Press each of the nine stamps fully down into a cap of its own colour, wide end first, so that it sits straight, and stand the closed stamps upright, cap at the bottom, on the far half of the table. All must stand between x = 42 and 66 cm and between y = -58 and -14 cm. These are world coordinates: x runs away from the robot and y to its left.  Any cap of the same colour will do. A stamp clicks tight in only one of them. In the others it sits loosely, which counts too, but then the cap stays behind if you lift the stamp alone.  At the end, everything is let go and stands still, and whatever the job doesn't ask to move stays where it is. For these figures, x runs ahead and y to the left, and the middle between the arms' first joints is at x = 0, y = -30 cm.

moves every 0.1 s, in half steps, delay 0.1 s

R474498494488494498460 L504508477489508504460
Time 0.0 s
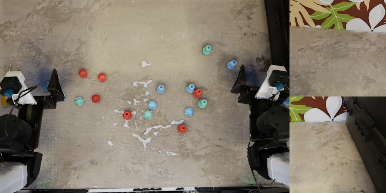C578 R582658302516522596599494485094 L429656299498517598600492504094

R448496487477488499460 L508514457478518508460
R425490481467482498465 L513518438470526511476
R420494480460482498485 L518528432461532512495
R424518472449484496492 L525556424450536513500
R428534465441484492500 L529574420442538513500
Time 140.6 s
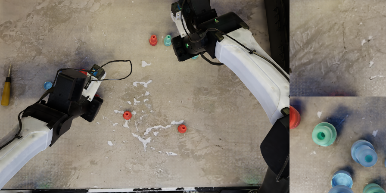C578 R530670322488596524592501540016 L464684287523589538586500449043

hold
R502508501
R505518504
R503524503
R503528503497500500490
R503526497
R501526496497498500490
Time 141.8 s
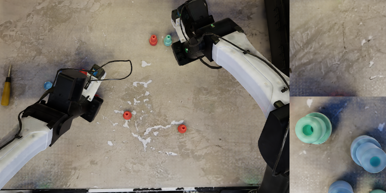C578 R532677320490597521592501539016 L464684287523589538586500449043

R497518503502498501490
R496518505
R494518508502498501490
R492518512503498503490
R491516516507498504490
R490516518507498504490
R490516521509498505490
R490516518513498506490
R490518518515498507490
R493522515515498507490
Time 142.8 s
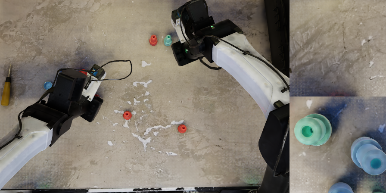C578 R532677321489597523592501539016 L464684287523589538586500449043

R494526510515498507490
R499534502515498507490
R502542494513498506490
R506550484506498502490
R511558475
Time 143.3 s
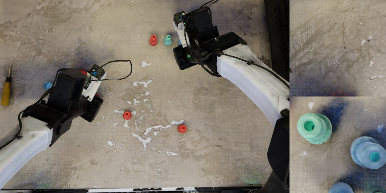C578 R532678320485594532592501540016 L464684287523589539586500449043

R513562469493498496490
R513564466488498495490
R515568463482498493490
R518572457481498492490
R519576453477498491490
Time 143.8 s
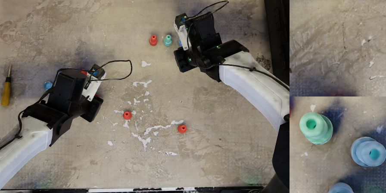C578 R532678320483592536592501540016 L464684287523589539586500449043

R521580450475498489490
R524584444472498490490
R525588440471498488490
R523588441471500488490
R526588441469500487490
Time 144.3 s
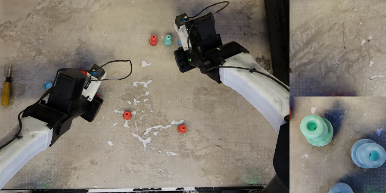C578 R532678320482591538592501540016 L464684287523589539586500449043

R526586441469500487490
R525586440469498487490
R526588438468498486490
R526586438468498486490
R526586438468498486490
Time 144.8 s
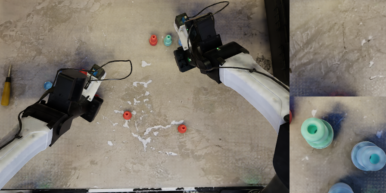C578 R531678321482590538592502540016 L464684287523589539586500449043

R526586438468498486490
R527586437468500486490
R527586437468500486490
R520564451475500489490 L500500500500500500473
R514540468482500493490 L500500500500500500473
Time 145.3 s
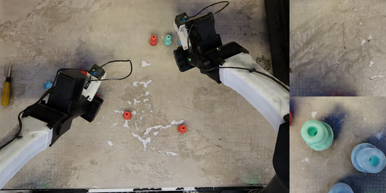C578 R531678321481590539592502540016 L464684287523589539586500449037

R507518482491500495490 L500472500500500500486
R500496497498500499490 L498444499500500500493
R501498496498500499514 L514424509500502500493
R502500494497500497512 L528416513500504500493
R502500494497500497510 L531432510
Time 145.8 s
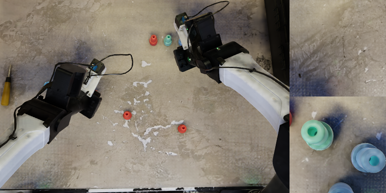C578 R531678321482590539592502540023 L466676290524588540585501448025

R501478496 L541466511493502502490
R500456497 L547496513490500505490
R500438500 L554512522489500507490
R500418484503498503512 L558516528490500505490
R502404467506494502512 L557508535492500504490
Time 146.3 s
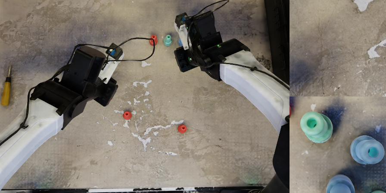C578 R532677319483592535592501540030 L478669297527588539583500444025

R503396453507492504507 L557504538495498503490
R503414434507492504500 L558504536495498503490
R503448413503488503500 L558508533495500503490
R500476398500486500500 L558510533493500505490
R497482426500490500500 L533512520493498505490
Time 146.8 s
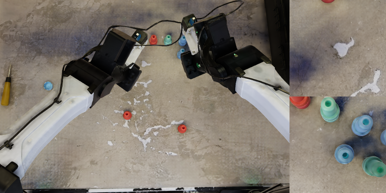C578 R534665309482591537591501542039 L493669307528588539581500442025

R496476434504490501500 L531512519493498505490
R497472432507490504500 L536514520492498506490
R500474413507488504500 L553512534493500505490
R495470441509490505500 L536514520493500505490
R494470445510492506500 L531514516493500505490
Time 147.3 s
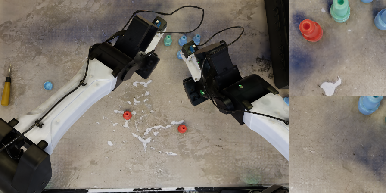C578 R535665293481592533588501547039 L505668315529587539580500440025

R498476438509492505500 L531510519495500506490
R500482416507492504500 L548504533
R497476442507494504500 L533508517
R499476442507494504500 L522520508493500505490
R503484434506494502500 L515528507493498505490
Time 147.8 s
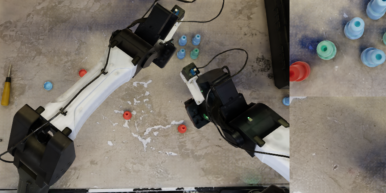C578 R535663280477591534585502552039 L515667321531587540579500439025

R507488420503494503500 L521528515497498503490
R504488417503494503500 L525530516499500502490
R505492423503494503500 L527530515500500500490
R505498444 L517522511
R504506459 L506536502497498503490
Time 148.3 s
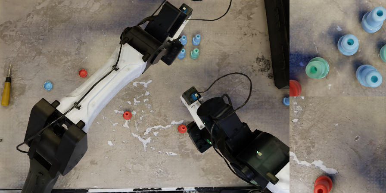C578 R535663265474591534582502558039 L521670325532586540578500438025

R500510472504500501500 L498548496493498505490
R499512473 L498550496493498505490
R496508486506500505500 L496556492492498506490
R491500498508502506500 L493554489492498506490
R489500504508500506500 L493548489493498505490
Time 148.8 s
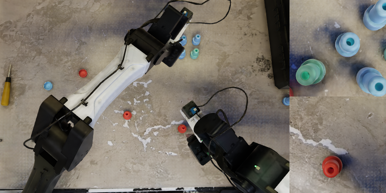C578 R536667259476592531581501558039 L521676325530587538578500438025

R487498502508500506500 L493546489495498506490
R490500502506500505500 L492548488494498508490
R490498502506500505500 L492542488495498506490
R490502502507500504500 L491538489493498505490
R492506501506500502500 L491532492493498505490
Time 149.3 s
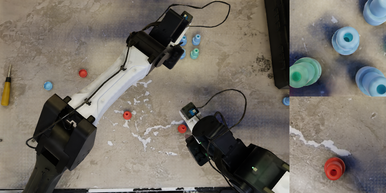C578 R535669258475591532581501558039 L521679324529588537578500438025

R492510501 L491526495496498505490
R493504502 L491526495496498505490
R492498504506500505500 L491524495
R492492504506500505500 L491524495
R493492505506500505500 L491524495
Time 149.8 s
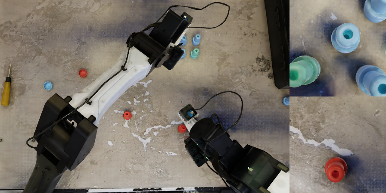C578 R535671258476592532582501558039 L521680324529588537578500438025

R495492503505498504500 L491524495
R495492503505498504500 L494522495
R495492503505498504500 L495514496
R495492503505498504500 L498506499
R495492503505498504500
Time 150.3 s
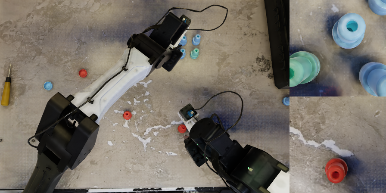C578 R535671258476592532582501558039 L520682323527589535579500438025

R495492503505498504500
R495492503505498504500
R496492502
R496494502
R497494500
R497496500
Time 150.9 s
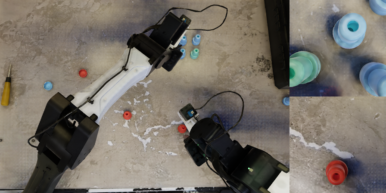C578 R534671258475591533582501558039 L520682323527589536579500439025

R497496500
R498496499
R498496499
R498496499
R498496499
R498496499
R498496499
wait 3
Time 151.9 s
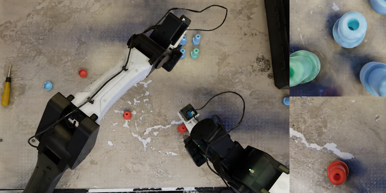C578 R534670258474591534581502558039 L520683323527590535579500439025

hold
R493514505 L500506500
R488526508 L500510500
R485534511 L500514500
R487534512 L500508500500500500514
R487526515 L500502503501500498513
R487520515 L500502503501500498509
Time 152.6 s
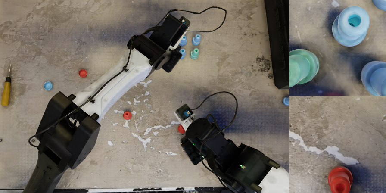C578 R533675259475591533581501559039 L520684323527590535579500439032

R490518512 L499500502
R492518512
R494518510 L500496503
R494518510 L502492504
R498514509 L500492503
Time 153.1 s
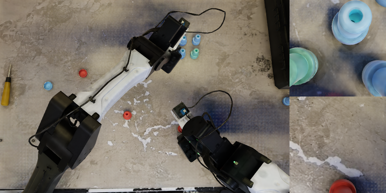C578 R531678261474590534581502559039 L520685322527590535579500438037

R500510506 L500492503
R502508504 L500492503
R503508503 L500492503
R503508503 L500492503
R504508501 L500492503
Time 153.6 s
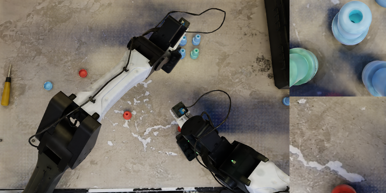C578 R530678261473590534581502559039 L520685322527590535579500439037

R503508500 L500492503
R503508500 L500492503
R504508501 L500492503
R504508501 L502494501
R504508501 L502494501
R504508501 L500494503
R504508501 L502494501
R504508501 L502494501
R504508501 L500494503
R504508501 L500494503
R504508501 L502494501
R504508501 L500494503
R504508501 L500494503
R504508501 L500494503
R503508500 L500494503
R502506501 L500494503
L500494503
L502494501
L502494501
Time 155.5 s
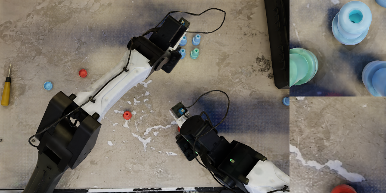C578 R530679261474590534581501559039 L520685322527590535579500439037

L502494501
R500500500500502500469 L498466496
R500500500500502500469 L494436492
R500470500500500500483 L473404480500496500507
R500440500500500500492 L454370471501492498507
R498414512500502500492 L433378467503490497500
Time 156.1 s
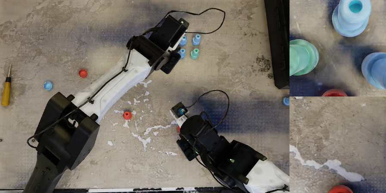C578 R531679261475591533581501559017 L519682321526591534579500439041

R493400523500504500492 L416408466504488498500
R498406527495504496490 L401452469500486500500
R503442539491504492490 L401482474500486500500
R503472555486504491490 L409486478503486500500
R500496565485502490490 L416474481508488496500
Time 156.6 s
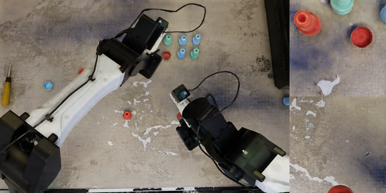C578 R528662270475590537583501556017 L502672313523591533583500445043

R495498540488498492490 L448460493511492493500
R487490544491496498490 L449456496512492495500
R485486555493498499490 L443462493512492495500
R479488574491500498490 L423474479508492496500
R488490555493500499490 L439474488507494498500
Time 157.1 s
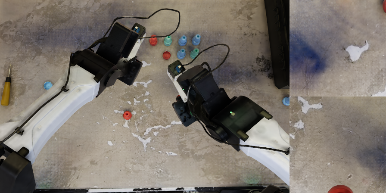C578 R527662283480593532585500553017 L488671308521591536587500451043

R487492549493498499490 L441470492508494496500
R487492552490500499490 L441472489510496498500
R482490574490500499490 L424478475507496498500
R487494552491500498490 L442476485507496498500
R487490547491500498490 L448474487508498496500
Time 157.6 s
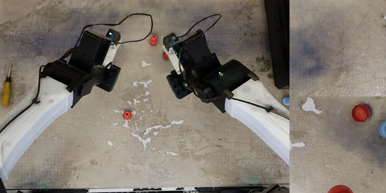C578 R525662299482594530586500551017 L474671304517591538590501457043

R486486548491500498490 L450476484508498496500
R480482570493500499490 L438482474505498497500
R487490547493500499490 L452480483
R492494543490502499490 L452482488505500497500
R489492543490500499490 L452486486505500497500
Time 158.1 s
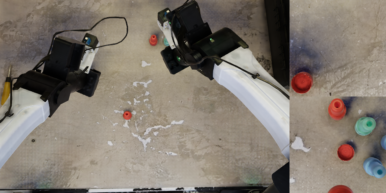C578 R522660312484594530587500549017 L462670301515590540593501463043

R488490539492500501490 L463490485
R490500533493500499490 L463494495
R491510523491500498490 L471500504505502497500
R490524515490500499490 L479508506505504497500
R495536503488500498490 L487510510
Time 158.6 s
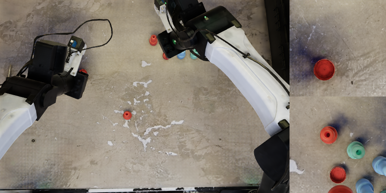C578 R519659322484594530588500548017 L453672299514590540594501466043

R501538490488500498490 L498506512504506498500
R499530492490500499490 L502506510503506497500
R499526489493500499490 L500510506
R498528490493500499490 L500510506
R499532489491500498490 L502510504
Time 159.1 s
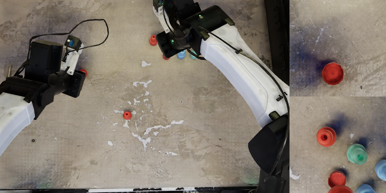C578 R519664323486595527588500548016 L452673301514590542594501465043

R498530490493500499490 L502510504
R498530490493500499490 L499510504
R499528492493500499490 L499508504
R497522495494500500490 L499506502
R497518495 L500504500
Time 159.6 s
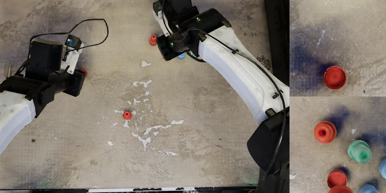C578 R520667322487596525588500548016 L451674302515590542594501465043

R498514493 L503504500
R498514493 L501504498
R498512493 L501504498
R498512493494500500490 L503504497
R498512493494500500490 L503504497
R498512493494500500490 L503504497
R498512493494500500490 L503504497
R498512493494500500490 L503504497
R498510493 L501504498
R497506495 L500504497
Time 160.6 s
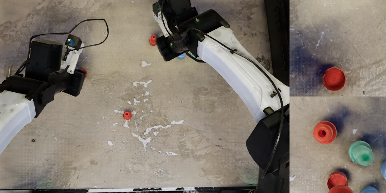C578 R519669322487596524588500548016 L452674302516589542593501464043

R498500496 L498504499
R498498496
R500498497
R500496497
R500496497
R500498497
R500498497
R500498497
R500496497
R500496497
R500496497
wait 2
R497506500 L499518510
R497514500 L500536521
R497522500 L502544525
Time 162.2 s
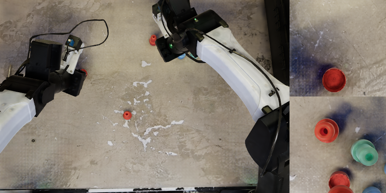C578 R519670321487596523588501548016 L452676303516590541593500464043

R498528499 L505540525
R500532497497500500490 L508524525
R501530496 L508514525506500500500
R501528496498500499490 L507506519
R502528494 L507498514
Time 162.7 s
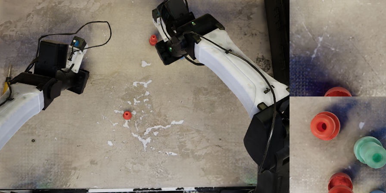C578 R520675320487597520588501548016 L452685305516590540593500464043

R500526500 L505492512
R499528502 L504490511
R497526503 L505490510
R498526506 L505492510
R495526509504500501490 L505492510
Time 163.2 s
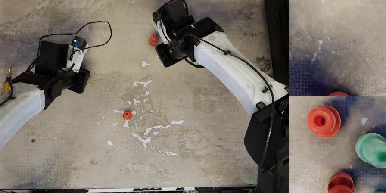C578 R520677319487597520588501548016 L452685306516590540593500464043

R494526513 L504492508
R491524516507500504490 L504492508
R490522518507500504490 L504492508
R493522515506500502490 L505492507
R494516510506500502490 L505492507
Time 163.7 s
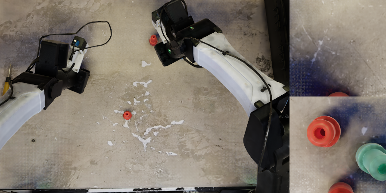C578 R519678322486596523587501548016 L452685306516590540593500464043

R498516506506500502490 L504492508
R499516504507500504490 L504492508
R500520500509500505490 L504492508
R503524497509500505490 L504492508
R508532488509500505490 L504492508
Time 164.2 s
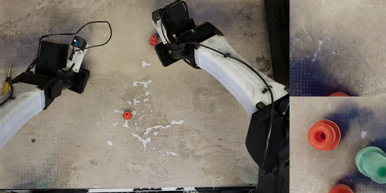C578 R519678322484595527587501548016 L452685306516590540593500464043

R511540481507500504490 L504492508
R517548470502500501490 L504492508
R521556463494500498490 L501492508
R523560457488500492490 L500494506
R525562455484500491490 L500496506
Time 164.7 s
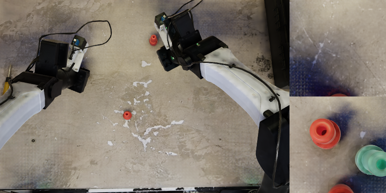C578 R519678321479591536587501549016 L452685307516590541593500464043

R526566451479500490490 L500496503
R528570448476500488490 L500496503
R529574444473500485490 L502496504
R531578442472500484490 L500496503
R533582439470500485490 L500496503
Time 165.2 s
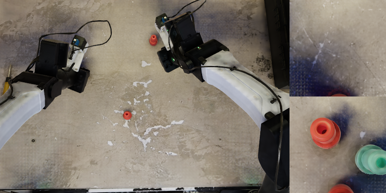C578 R519678321478590537587501549016 L452685307516590541593500464043

R534586435469500484490 L500496503
R534586435469500484490 L502496504
R534586435467500483490 L502496504
R534586435467500483490 L500496503
R534584435467500483490 L500496503
R534584435467500483490 L499496504
R534586435467500483490 L500496503
R534584435467500483490 L500496503
R534584435467500483490 L500496503
R534586435467500483490 L500496503
R534584435467500483490 L500496503
R534586435467500483490 L500496503
R534586435467500483490 L500496503
R534584435467500483490 L500496503
R534586435467500483490 L500496503
R534584435467500483490
R534584435467500483490
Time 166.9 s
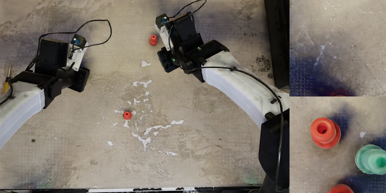C578 R519678321478590538587501549016 L452684307516590541593500464043

R536586436467500483490
R534586435467500483490
R526562451476500488490 L501500498500500500474
R517540467484500491490 L501500498500500500474
R509518484491500495490 L500500497500500500486
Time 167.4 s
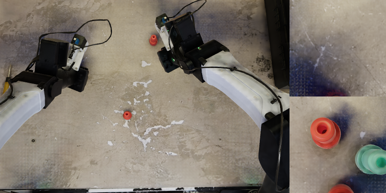C578 R519678321478590538587501549016 L452684307516590542593500464028

R501496498500500500490 L498500499500500500492
R501496496498500499514 L498502499500500500492
R501498496498500499512 L498500499500500500493
R501498496498500499509
R500496500
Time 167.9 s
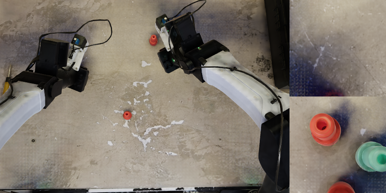C578 R520679320478590537587501549028 L452684307516590542593500464025

R499496502
R499494502
R500466500
R501438498
R492414485502496501512
R482392475506492502512
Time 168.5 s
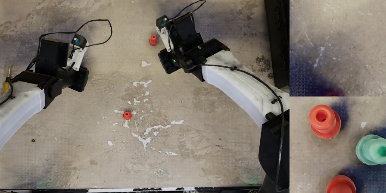C578 R520678319480592534587501549030 L452684307516590542593500464025

R480388468507490504507
R467404449509488505500
R458430435509486505500
R455454423507484504500
R458470417506484502500
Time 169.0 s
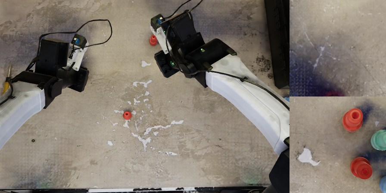C578 R515666311477591534584501554039 L452684307516590542593500464025

R459472421506488502500
R459466428509490505500
R456460431510490506500
R456460431512490508500
R458462435512492508500
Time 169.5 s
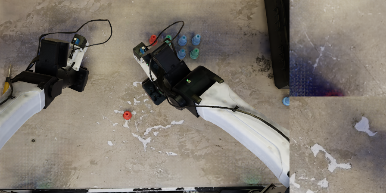C578 R507666293474592528576502565039 L452684307516590542593500464025

R459464434512492508500 L501478498
R458466435512494508500 L501454498
R465466449511496509500 L500444500
R468470457511498509500 L519428508503502500490
R473474464511498509500 L539422512501504498490
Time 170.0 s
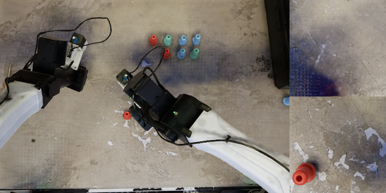C578 R499666277471592525569502572039 L452680307516590542593501464025

R476476469512498508500 L548434509498506499490
R478480476511498509500 L562456508497506500490
R482484487512500510500 L570478507494506500490
R484488491512502510500 L578494511493506502490
R485490496512502510500 L582508514493506502490
